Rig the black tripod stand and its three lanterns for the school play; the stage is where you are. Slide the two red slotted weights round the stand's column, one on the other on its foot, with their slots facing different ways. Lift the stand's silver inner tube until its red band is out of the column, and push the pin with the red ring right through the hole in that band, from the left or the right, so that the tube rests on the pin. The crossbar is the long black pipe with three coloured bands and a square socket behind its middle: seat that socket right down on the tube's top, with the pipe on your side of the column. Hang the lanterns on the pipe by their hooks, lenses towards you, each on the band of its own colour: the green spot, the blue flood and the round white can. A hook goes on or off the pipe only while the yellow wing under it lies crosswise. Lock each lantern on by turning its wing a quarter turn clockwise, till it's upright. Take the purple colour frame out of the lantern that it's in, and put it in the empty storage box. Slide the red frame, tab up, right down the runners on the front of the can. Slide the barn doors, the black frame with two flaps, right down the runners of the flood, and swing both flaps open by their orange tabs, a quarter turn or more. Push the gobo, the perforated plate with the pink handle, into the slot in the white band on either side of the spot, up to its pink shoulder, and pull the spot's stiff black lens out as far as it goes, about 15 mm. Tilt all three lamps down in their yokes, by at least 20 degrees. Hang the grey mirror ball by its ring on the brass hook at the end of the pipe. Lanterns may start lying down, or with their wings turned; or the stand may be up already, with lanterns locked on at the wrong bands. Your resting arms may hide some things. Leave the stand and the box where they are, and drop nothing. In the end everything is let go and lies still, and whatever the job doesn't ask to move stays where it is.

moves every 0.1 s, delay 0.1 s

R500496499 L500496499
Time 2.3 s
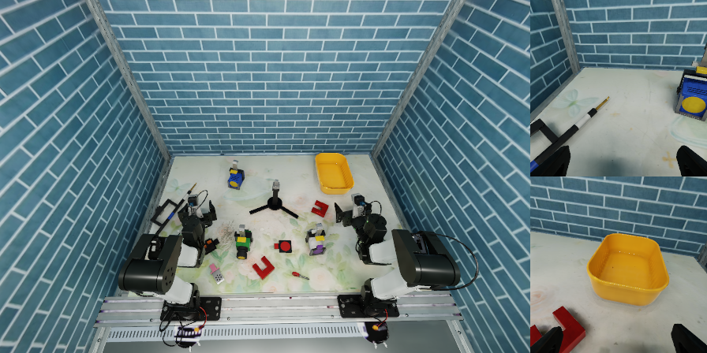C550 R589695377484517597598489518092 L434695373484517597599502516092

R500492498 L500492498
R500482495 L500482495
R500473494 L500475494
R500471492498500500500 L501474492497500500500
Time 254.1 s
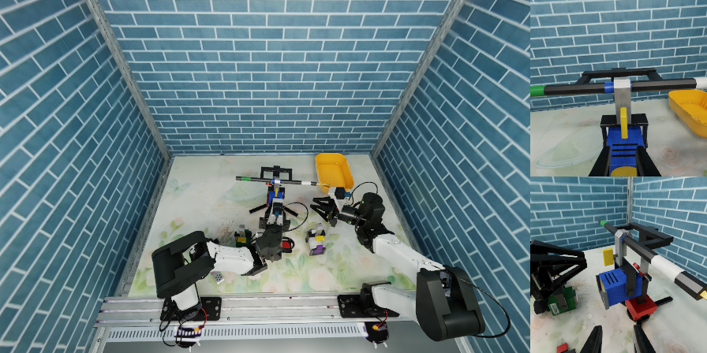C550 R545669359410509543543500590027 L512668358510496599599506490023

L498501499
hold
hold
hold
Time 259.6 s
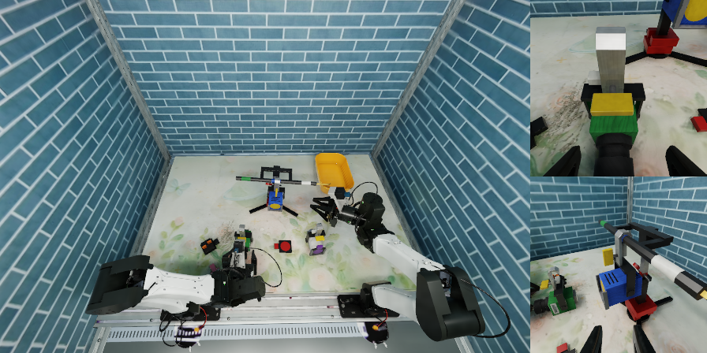C550 R545669359410509543543500590027 L483704326512541590599497488074

L494502501500498503500
L494505503500498503500
L494509504500498503500
L493513507500497503500
L495515509500498503500
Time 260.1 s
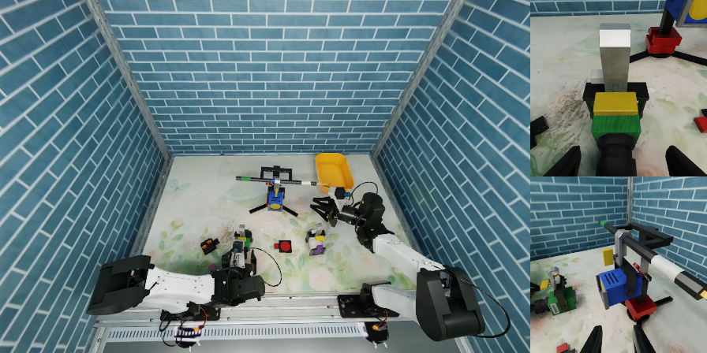C550 R545669359410509543543500590027 L482705327511541591599497489074

L497512511
L500509511
L503506511
L504505511
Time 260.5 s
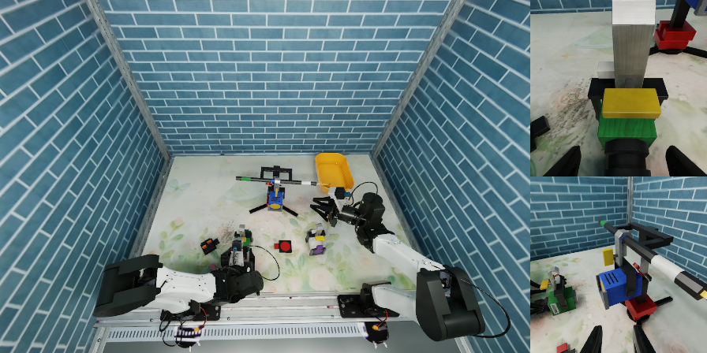C550 R545669359410509543543500590027 L480709330508541591600499491074

L503504509
L503504508
L502503505
L501503503
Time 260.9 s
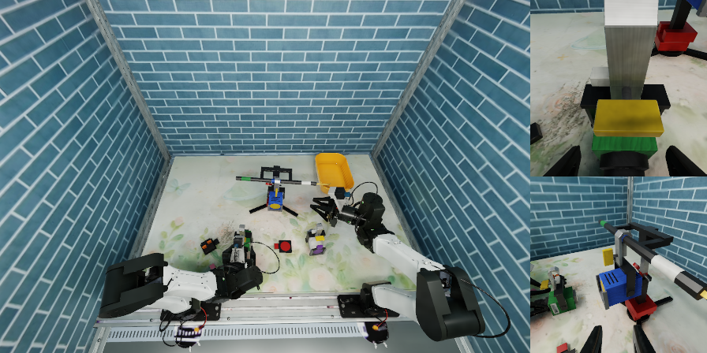C550 R545669359410509543543500590027 L481710333509541591600498491074

L500502501
L499503501
L498503501
L498503501
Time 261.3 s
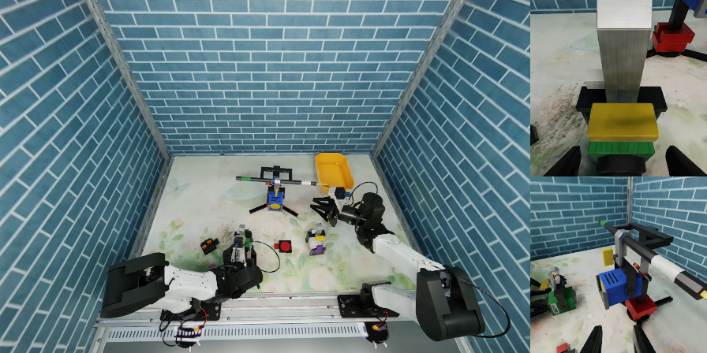C550 R545669359410509543543500590027 L482709333510541591599497490074

L498503501
L497503501
L497503501
L497503501
L497503501
L497503501
L498503500
L498503500
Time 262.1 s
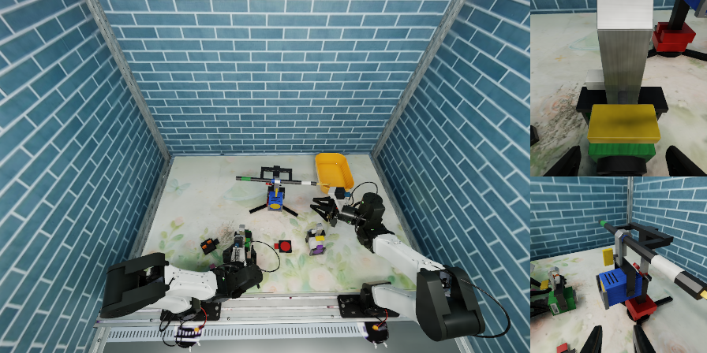C550 R545669359410509543543500590027 L482710333510541591600498490074

L499502500
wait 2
L499502501
L499502503
L500502504
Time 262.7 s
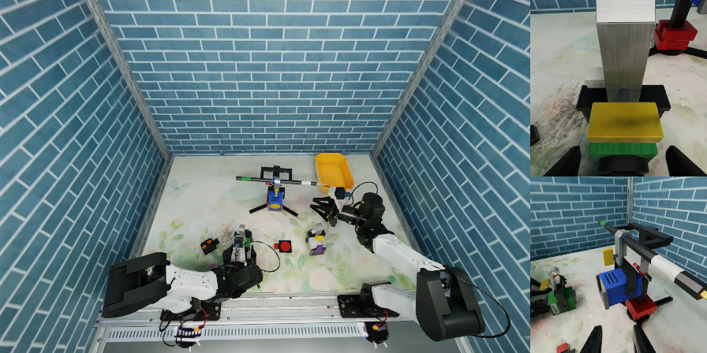C550 R545669359410509543543500590027 L481710333509541591600499491074

L501502505
L502502505
L502502505
L503501505501500498500
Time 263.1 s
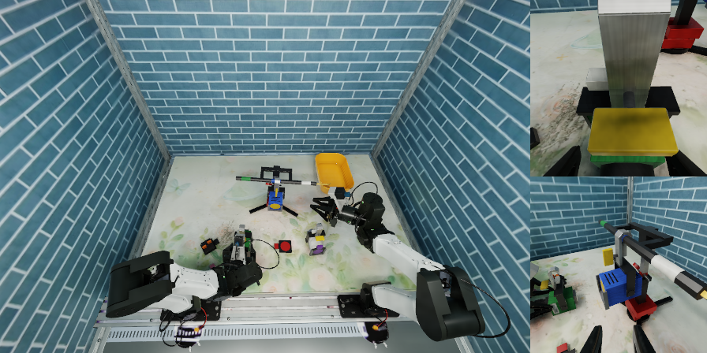C550 R545669359410509543543500590027 L481711335508542591600500491074

L503501505
L503500504
L503500504
L503499503
